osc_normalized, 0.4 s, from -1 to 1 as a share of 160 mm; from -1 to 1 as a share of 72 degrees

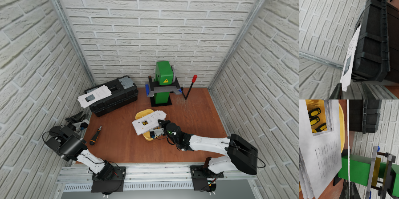R 288 -13 157, 82 44 -38, 34 18 93, 2. L 326 500 189, 92 -39 2, -13 -36 -92, 27. Camera -105 83 900, 62 -3 -79, -2 -100 3

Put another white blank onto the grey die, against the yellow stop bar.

[0.000, 0.000, 0.000, 0.000, 0.000, 0.000, 1.00, 0.001, -0.011, -0.003, -0.001, 0.003, -0.004, 0.44]
